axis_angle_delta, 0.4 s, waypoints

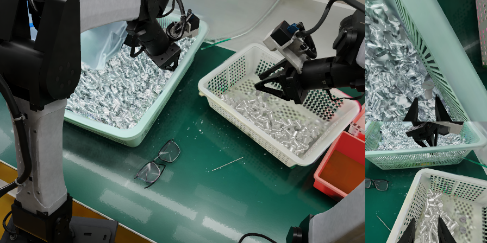R 337 -154 156, 31 76 -57, 91 -41 -4, 27. L 448 61 79, 26 -29 -92, -75 -66 0, 20. Camera -105 -29 611, 57 6 -82, 10 -99 0

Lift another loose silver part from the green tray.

right position: 0.0 0.0 0.0; rotation: 0.54 0.84 0.11 0.1; gripper: 2.7
left position: -0.3 0.0 -1.5; rotation: -0.03 1.00 0.01 0.7; gripper: 2.0
